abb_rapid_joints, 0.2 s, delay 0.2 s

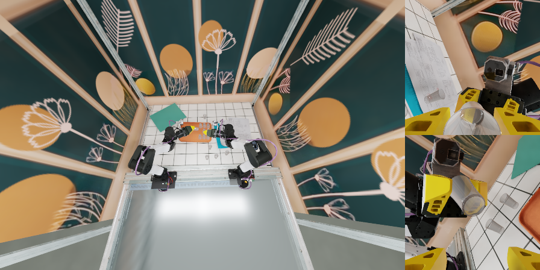R joints 27 87 32 51 -52 51, 284 -34 196, 24 97 -5, 56 -18 -81, 43. L joints -22 84 30 54 42 -64, 312 60 214, 44 -90 0, -39 -20 90, 32. Camera -167 -11 946, 49 0 -87, -3 -100 -2
T_ROB_R: MoveAbsJ [26.6,87.1,31.7,51.3,-52.1,51.2], vmax, fine, tool0;
T_ROB_R: g_MoveTo 42.8;
T_ROB_L: MoveAbsJ [-21.6,83.6,29.9,53.7,42.0,-64.1], vmax, fine, tool0;
T_ROB_L: g_MoveTo 31.6;

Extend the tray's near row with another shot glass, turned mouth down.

T_ROB_R: MoveAbsJ [30.5,84.9,26.5,69.9,-42.1,62.0], vmax, fine, tool0;
T_ROB_R: g_MoveTo 43.2;
T_ROB_L: MoveAbsJ [-25.8,80.8,22.5,70.2,35.4,-72.9], vmax, fine, tool0;
T_ROB_L: g_MoveTo 18.1;
